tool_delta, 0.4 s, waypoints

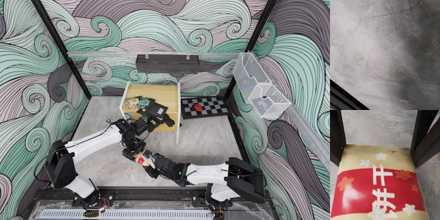R -90 773 288, -70 53 47, 54 -2 84, 56. L -146 755 317, 13 99 -10, 54 1 84, 59. Camera 873, 0 76 65, 100 0 0

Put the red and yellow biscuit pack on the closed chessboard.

R518497499502507501497 L500500500500499500531
